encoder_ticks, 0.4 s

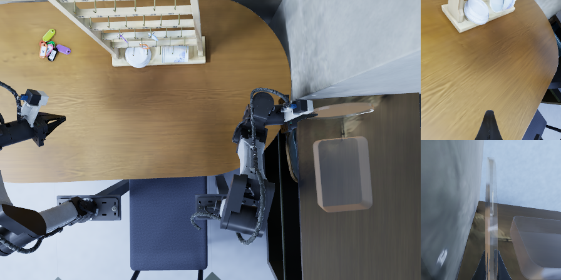R joints -14 98 38 42 73 9, 300 -469 158, 4 -99 -9, -99 -5 14, 8. L joints 29 93 69 -72 47 62, 290 252 150, 30 -67 -68, -58 -69 43, 0. Camera 241 -169 1104, -2 -1 -100, -1 -100 1
1891,3163,2481,2525,2882,2150,8,2383,3110,2839,1224,2587,2756,0

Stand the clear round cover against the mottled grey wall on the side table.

1891,3173,2496,2518,2879,2153,0,2383,3110,2839,1224,2587,2756,0
